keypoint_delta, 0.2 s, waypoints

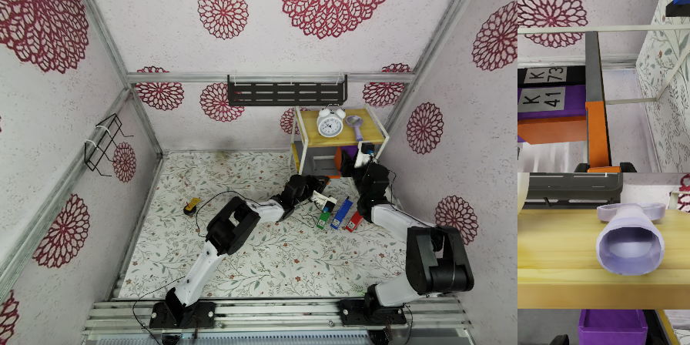R 343 607 600, -6 -1 100, 100 0 6, 52. L 265 723 558, 83 9 54, -8 100 -4, 18. Camera 880, 0 77 64, 100 0 0

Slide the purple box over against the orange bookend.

R500500500504500500495500500 L474500496502486499500515498
